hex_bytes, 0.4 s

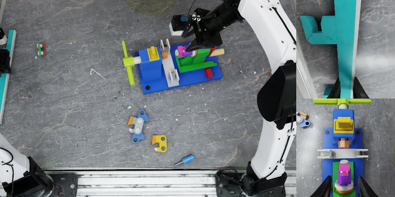R 125 654 395, -53 85 -5, -19 -6 98, 44. L -476 797 367, 0 100 2, 100 0 3, 21. Camera 815, 1 95 32, 100 -1 0

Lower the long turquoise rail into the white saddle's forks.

92574D8727628A8A068857EA83C5B07F67F3800FFF
